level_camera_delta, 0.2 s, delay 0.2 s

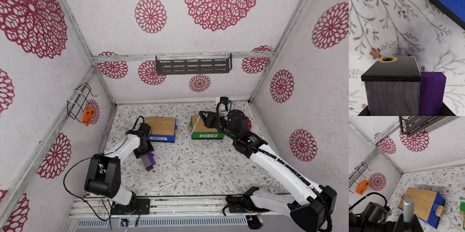R 117 530 450, -63 18 75, 67 61 42, 9. L -207 829 391, -6 99 13, 87 -1 49, 63. Camera 888, -2 77 64, 100 3 0

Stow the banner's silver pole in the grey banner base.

R494513491499498500491 L567440482530543480459
